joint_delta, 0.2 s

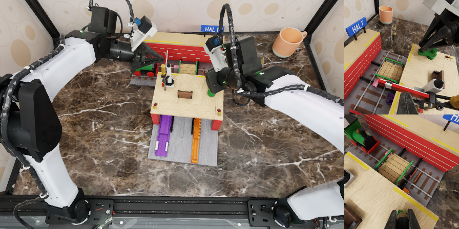R joints 27 93 66 -18 -2 -2, 401 -100 156, 60 34 -72, 49 -87 -1, 15. L joints -12 115 94 -33 57 40, 439 65 193, 13 -89 -44, -96 -22 16, 0. Camera -3 5 702, 43 3 -90, 1 -100 -3

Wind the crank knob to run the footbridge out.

R481484481496495483497 L508473510512510511501
